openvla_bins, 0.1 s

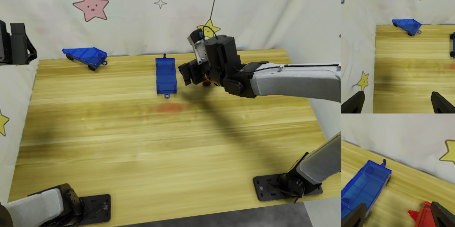R 74 -169 684, -40 -40 83, 87 -46 20, 92. L -315 -114 392, -10 -6 99, 99 -8 9, 92. Camera 631, 6 -45 -89

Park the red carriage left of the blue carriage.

137 127 129 128 121 116 254 128 128 128 128 128 128 255
